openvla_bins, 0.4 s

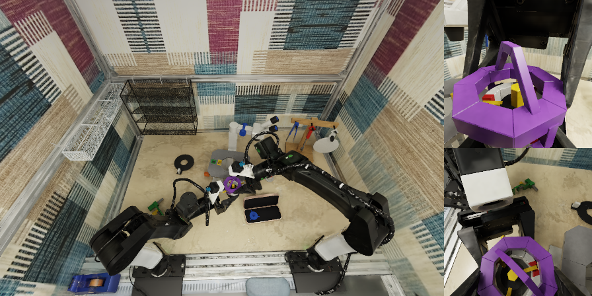R 51 138 723, -79 46 41, -15 -78 61, 66. L 37 175 754, 89 -36 28, 46 69 -57, 56. Camera 884, -1 -63 -77

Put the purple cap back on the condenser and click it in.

128 128 128 128 128 128 150 128 128 127 128 129 128 136
